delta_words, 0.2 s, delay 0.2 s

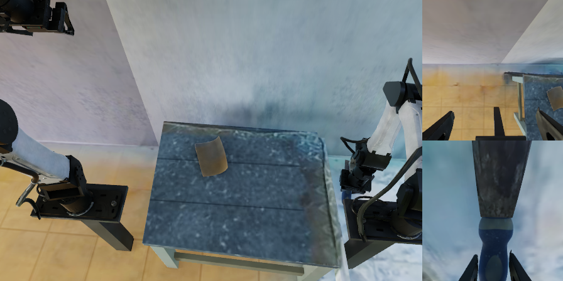R 459 1075 476, 0 100 2, 96 0 -28, 33. L -376 403 571, 6 88 46, 100 -2 -9, 92. Camera 1119, -4 83 55, 100 5 0

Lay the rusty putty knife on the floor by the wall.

R left 3 down 22 near 18 tipnear 2 close 33 L right 0
